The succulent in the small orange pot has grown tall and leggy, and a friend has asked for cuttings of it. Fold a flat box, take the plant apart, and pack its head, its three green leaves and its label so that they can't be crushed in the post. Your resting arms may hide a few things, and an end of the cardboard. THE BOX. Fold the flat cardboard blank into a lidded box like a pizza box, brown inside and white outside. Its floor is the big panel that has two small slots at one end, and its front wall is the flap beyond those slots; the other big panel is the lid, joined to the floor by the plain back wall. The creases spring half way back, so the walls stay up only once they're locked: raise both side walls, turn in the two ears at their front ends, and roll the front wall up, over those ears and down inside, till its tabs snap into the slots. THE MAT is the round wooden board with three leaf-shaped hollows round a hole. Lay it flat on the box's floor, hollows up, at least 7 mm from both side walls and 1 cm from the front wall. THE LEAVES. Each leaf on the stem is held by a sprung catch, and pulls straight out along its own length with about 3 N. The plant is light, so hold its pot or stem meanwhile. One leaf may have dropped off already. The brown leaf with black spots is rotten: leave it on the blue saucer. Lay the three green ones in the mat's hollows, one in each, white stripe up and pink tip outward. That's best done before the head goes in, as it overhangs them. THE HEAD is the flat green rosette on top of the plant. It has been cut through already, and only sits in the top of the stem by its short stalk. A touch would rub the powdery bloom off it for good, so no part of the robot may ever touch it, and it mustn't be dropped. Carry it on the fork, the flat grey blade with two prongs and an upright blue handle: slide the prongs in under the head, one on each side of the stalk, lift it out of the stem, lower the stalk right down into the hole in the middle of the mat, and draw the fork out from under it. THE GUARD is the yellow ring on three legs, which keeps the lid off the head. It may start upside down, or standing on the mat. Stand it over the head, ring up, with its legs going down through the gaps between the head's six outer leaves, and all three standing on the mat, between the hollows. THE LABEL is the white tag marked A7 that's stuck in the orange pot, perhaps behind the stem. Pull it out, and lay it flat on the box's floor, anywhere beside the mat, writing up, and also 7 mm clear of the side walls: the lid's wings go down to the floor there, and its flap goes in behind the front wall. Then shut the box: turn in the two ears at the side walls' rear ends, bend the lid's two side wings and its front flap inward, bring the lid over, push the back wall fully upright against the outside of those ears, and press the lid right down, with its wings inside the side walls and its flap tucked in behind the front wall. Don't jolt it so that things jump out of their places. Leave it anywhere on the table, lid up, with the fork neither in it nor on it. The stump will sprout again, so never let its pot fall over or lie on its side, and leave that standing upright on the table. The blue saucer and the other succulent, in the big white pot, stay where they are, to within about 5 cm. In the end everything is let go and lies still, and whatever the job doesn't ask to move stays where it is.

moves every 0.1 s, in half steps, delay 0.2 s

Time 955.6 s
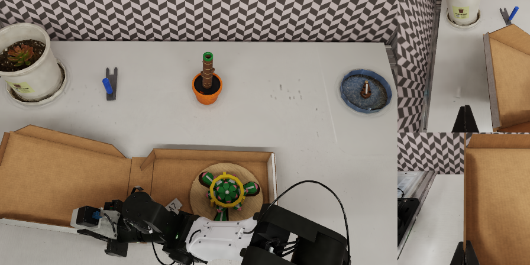C562 R433691297404529504503498600003 L377663308504568573600499496000

R522452514500504544499 L518498499
R513458515498504532499 L536498499
R506462516500504524499 L554500498
R504464515499504522499 L563510496
R504466515499504522499 L558520493493496492500
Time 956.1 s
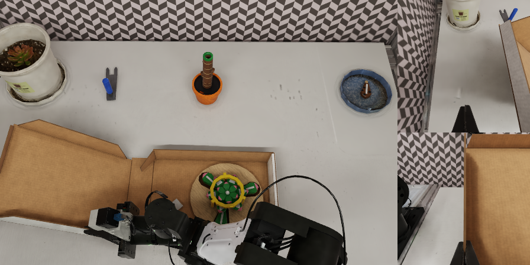C562 R437688296401514503503499600003 L379661308502567574600502495000

R504466515500504520499 L545522492491492491500
R505468513501504518499 L535524492490492493500
R503470512501504516499 L521526492490492493500
R502474510502504514499 L516526494490492493500
R499478506504504511499 L513526495490492493500
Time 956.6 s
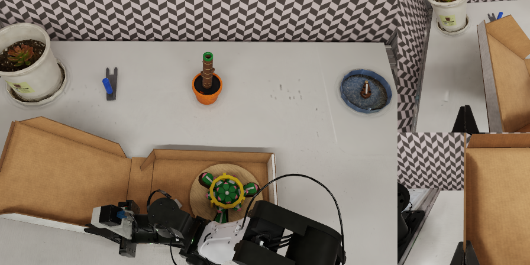C562 R437687297401510503503500600003 L390659308503566575600502493000

R499482502503502508499 L514524493491492496500
R497486501505502504499 L514520493493492497500
R498488504 L513520495493492497500
R499492502 L513522495491494496500
R499492502 L506522496490494498500
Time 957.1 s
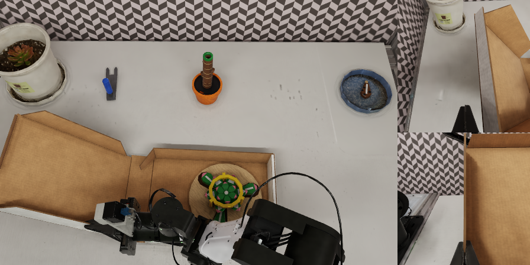C562 R438685298400506504504501600003 L394660308504566575600501494000

R499494502 L498522495492494499500
R499494502 L495522496492492499500
R499494502 L494522495492494499500
R499496502 L494520495492494499500
R499496502 L495520496492494499500
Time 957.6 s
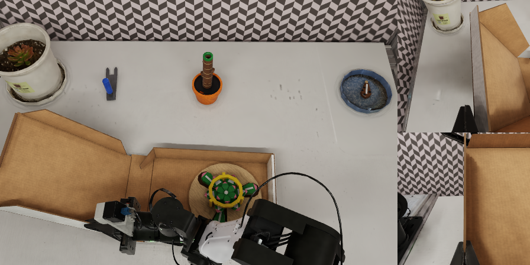C562 R438685299400505505505501600003 L396659307503566575600501494000

R500496500 L495518498495496498500
R498496499 L496512498
R498496499 L497504501
R500496500
R500496500
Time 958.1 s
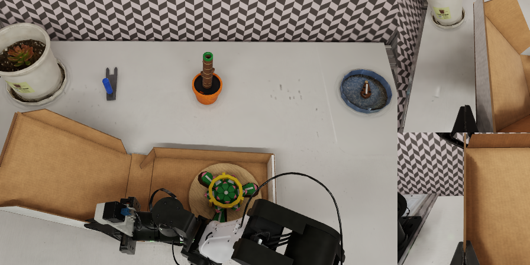C562 R438685299400505505505500600003 L396662307503568573600500496000

hold
hold
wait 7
R500498500500500500529
R500496500499500502529
R498498499499498502520
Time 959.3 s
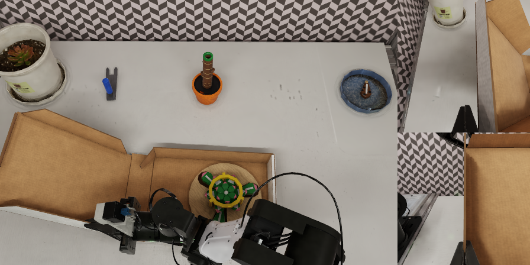C562 R438685299400505505505500600007 L395662307502569573600500497000

hold
hold
hold
R528502497
R559502496
R577504491
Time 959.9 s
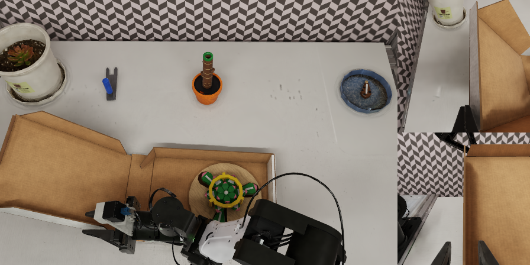C562 R438684299400504506506499600030 L395662307502568573600500497000

R587496491
R586488489
R581490486
R583488487500500496495 L519492498
R585486488498504490495 L534482498
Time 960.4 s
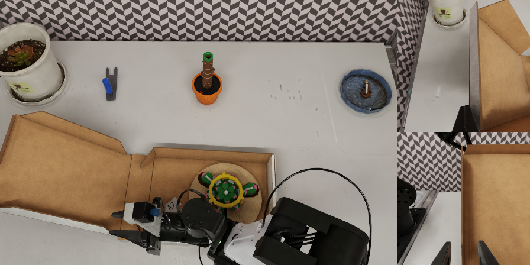C562 R452684299400505507507500600030 L395662307502568573600500497000

R589486488496508485500 L548474496
R590496490496508480495 L552468493
R591516493492510474495 L549468489496492498500
R593530494490510469500 L547472488495488498500
R596536493487510466494 L543480487492486494500
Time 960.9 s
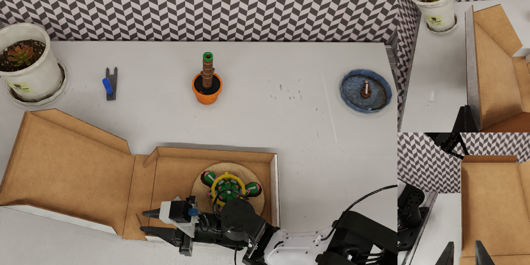C562 R469675298401506513513498599023 L403658308505566575600502492000

R596538491487510466494 L541484483492484494500
R595544488485510465500 L534484483491482496500
R595552484482510463495 L532484482491482496500
R595558484480508462495 L532486482491480496500
R596560482478508461500 L528490482488478497500
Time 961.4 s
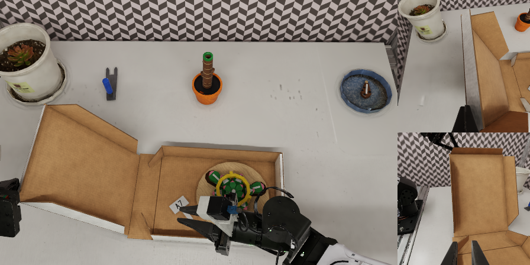C562 R487668300404514523523496597015 L416651308508565575599503488000

R597562480476508461500 L526496481487476499500
R597564476474506460500 L521504483487474500500
R595558475474506462500 L517508486488472503500
R592550481475506464495 L517512488487472505500
R590540482476504467495 L517516488488474508500
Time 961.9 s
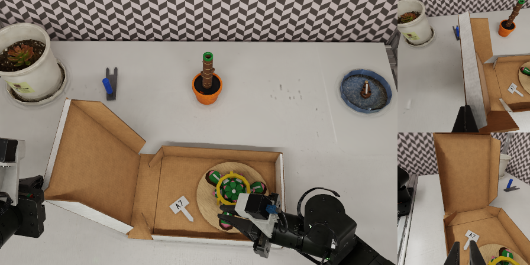C562 R507668301410527534534495594012 L429644307512564576599499485000

R587538483475502469500 L516518490487476509500
R582546489474502471496 L518518490489478510500
R576554497473502472500 L521518492489480510500
R569556503473500477500 L524518491491482511500
R561556510474500479500 L526520490491484511500
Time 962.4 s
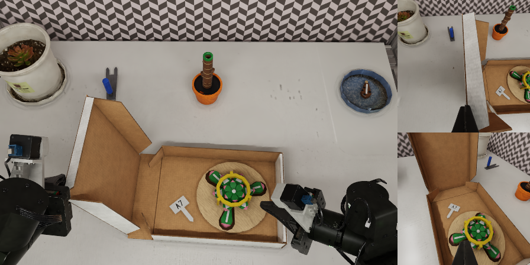C562 R526668305421542545546493588000 L439642307510565576599496490000

R554552516477500483500 L528520491492486514500
R549546522481500485500 L528522491492488514500
R549548527482502485500 L528524491493490515500
R549548531482504485500 L529524494493490515500
R548550530484506486500 L532502502504488506500
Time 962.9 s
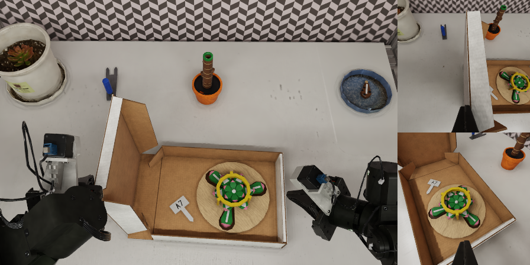C562 R541677313433559546554496584000 L451643305508568573600497492000

R527566517487502490500 L534486507509488500500
R509580504492498494500 L535480509512488497500
R495596496495496498500 L537480510513488500500
R494580489491498500500 L550488516514490502500
R493548490 L561492521514490502500
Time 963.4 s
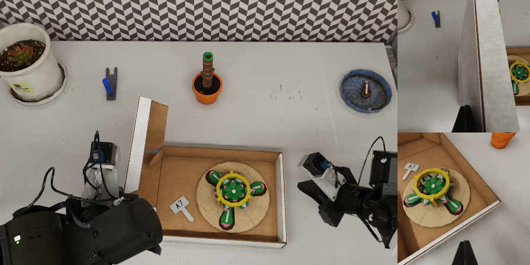C562 R548688319440566545558497581000 L462648303504573568600501492000

R494516495 L550492525515490500500
R492514490 L556492526516490499500
R492518483492498503500 L563490526519492498500
R491520481490496502500 L557486524519492498500
R491520481490498502500 L561498521519492498500
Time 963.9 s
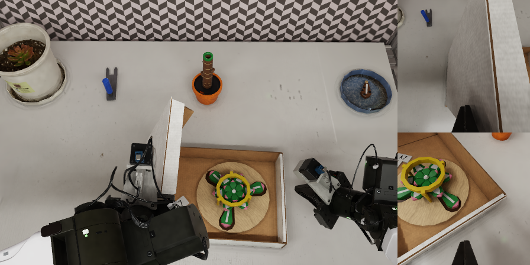C562 R549693320441566546558495581000 L474651304502573568600503493000

R494514484490498502500 L562506519517492497500
R497510488492500503500 L553504518517494497500
R499506493495500502500 L559512516516494499500
R498502495 L561512515514494498500
R499502497 L553508513514494498500
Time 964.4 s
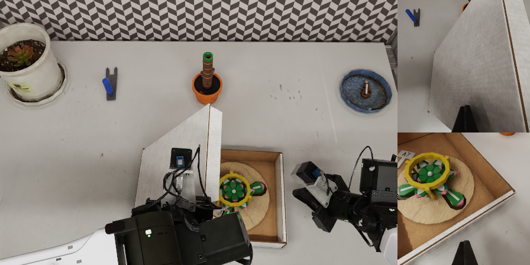C562 R548695319440567544557497582000 L488657305502572569600503494000

L553518513514494498500
L551526512516494499500
L542516515516494499500
L546524514513494500500
L551528514514494498500
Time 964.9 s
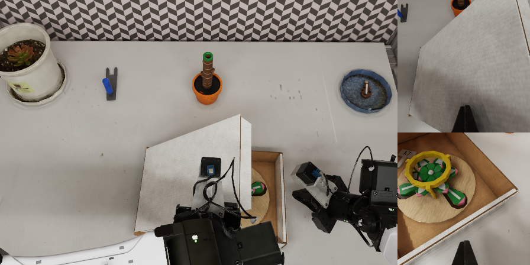C562 R548696318440568543557499582000 L499665305502572569600503494000

L540516514514494498500
L536524512513496500500
L534524513515494500500
L540532514515494500500
L543540513515496500500
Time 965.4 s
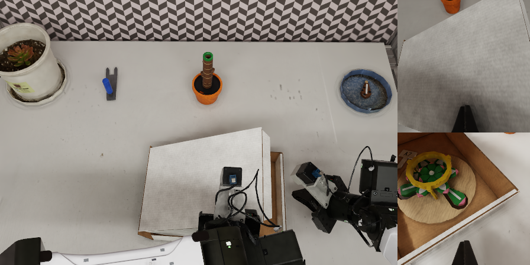C562 R548696318440567543557499582000 L507673305502572569600502494000

L535540514515496500500
L530532516514496498500
L524532515515496500500
L520536514514496502500
L515538511514496504500
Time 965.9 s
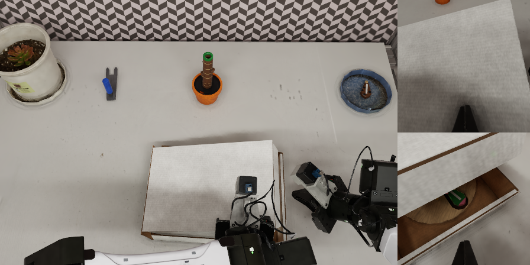C562 R548696318439567543557499582000 L515683305503572569600501495000

L510536511514496504500
L503522512514496504500
L499520513514496504500
L497520512513496506500
L494522513515496507500
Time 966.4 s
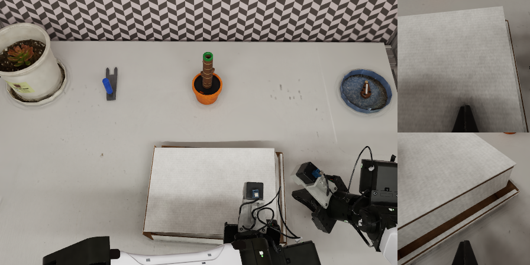C562 R548696318439567543557499582000 L519690305504572570600499495000

L492524512514496508500
L491522511514496508500
L491518511514496508500
L491518511514496508500
L489516510514496508500
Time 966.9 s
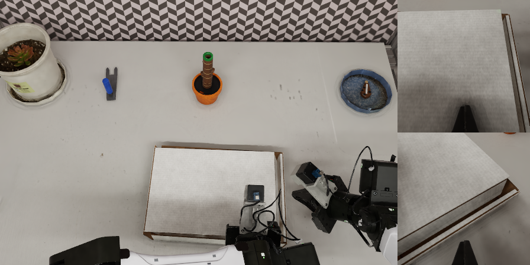C562 R548696318439567543557499582000 L520695305504572570600499495000

L488510512514496508500
L486506511514496508500
L486506511512496508500
L484506510514496508500
L484506510513496510500
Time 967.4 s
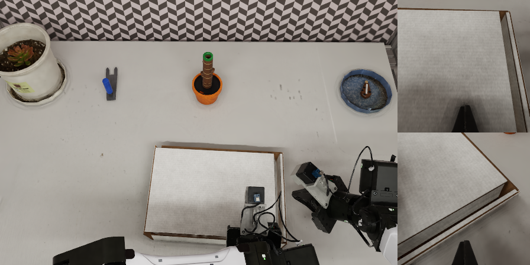C562 R548696318439567543557499582000 L521696305505571570600498495000

L484504510511496509500
L486504507507498508500
L489504506504498506500
L489506504
L493506501
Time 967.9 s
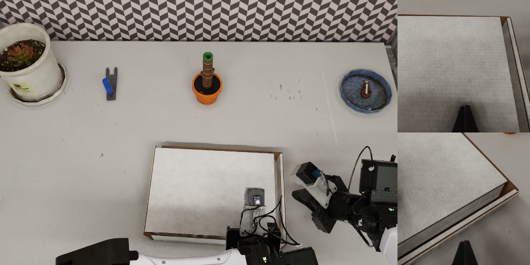C562 R548696318439567543557499582000 L520696306503567574600500496000

L494504499
L495504498
L496506498
L497504497
L497504497
L497504497
L497504497
L497504497
L497504497
L496504498
L496504498
L499504497
L497504497
L499504497
R501508498 L491474500497504503500
R503516499500502500500 L487446500497506503500
R505522498 L481418502495510502500
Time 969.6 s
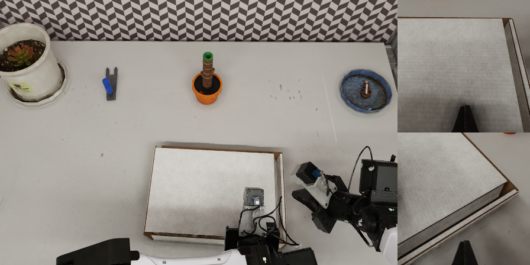C562 R548696318439567543557499582000 L519696307502566575600501497000

R504526500500504500500 L463418514496522498500
R507528503 L448418527500532491500
R506520505 L462426531502530486500
R501510507504504500500 L479428537505536478500
R495502511505504498500 L492436538504544476500
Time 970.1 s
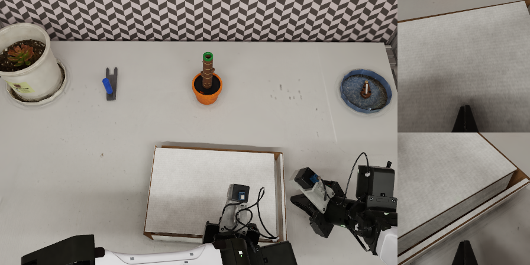C562 R548701317440568542558501582000 L506694306499573568598514486000

R494498508 L494442532506540477500
R492496507 L493432541507540475500
R492496507 L497428540508546473500
R493498506 L499434535510540474500
R492498507 L491432540512542475500
